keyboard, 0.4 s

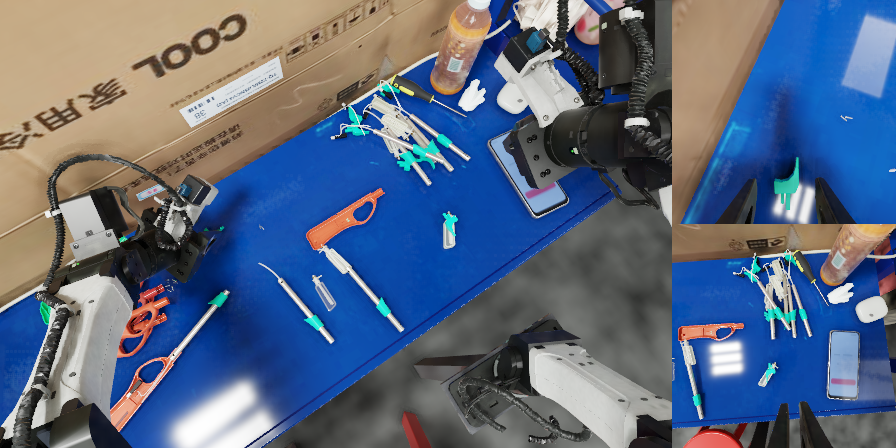R 215 501 253, -23 89 40, 86 0 51, 8. L -203 703 206, 38 76 53, 80 1 -60, 41. Camera 742, 1 96 29, 100 -1 0

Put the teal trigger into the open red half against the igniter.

L> f1 x10
